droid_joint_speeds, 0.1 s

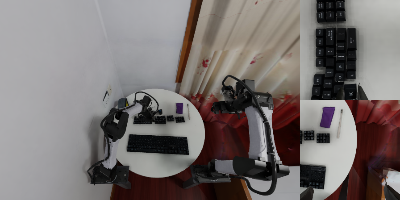R joints -12 77 99 -85 -7 -12, 275 -347 319, 46 2 -89, 3 -100 -1, 92. L joints -27 123 89 -40 27 59, 377 33 49, 1 -51 -86, -100 0 -1, 16. Camera -127 53 883, 65 1 -76, -1 -100 -2

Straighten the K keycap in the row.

[0.00, 0.00, 0.00, 0.00, 0.00, 0.00, 0.00, 0.00, 0.04, -0.06, 0.11, 0.00, 0.00, 0.87]
